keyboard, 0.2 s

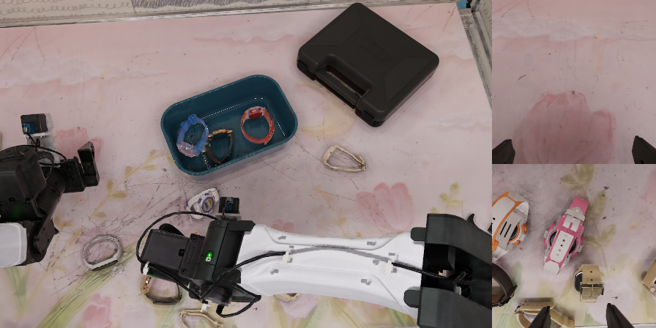R -43 738 143, -4 99 14, 100 4 -4, 41. L -351 752 380, -7 52 85, 100 -1 9, 89. Camera 813, -2 91 42, 100 2 0

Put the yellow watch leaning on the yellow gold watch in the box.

R> d5 f8 s1 l1
